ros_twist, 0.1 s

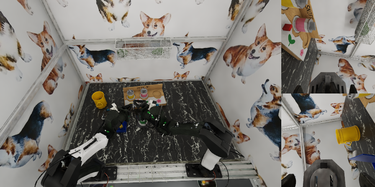R 338 87 203, 71 69 -14, -18 -1 -98, 84. L 339 118 207, 85 -50 -15, 17 -1 98, 8. Camera -119 58 878, 64 -1 -77, -3 -100 -1

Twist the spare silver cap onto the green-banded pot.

right_twist: {linear: {x: -0.120, y: -0.108, z: -0.016}, angular: {x: -0.50, y: -0.48, z: 0.63}}
right_gripper: {position: 0.084}
left_twist: {linear: {x: -0.036, y: 0.122, z: 0.003}, angular: {x: 0.72, y: -0.31, z: -0.26}}
left_gripper: {position: 0.000}
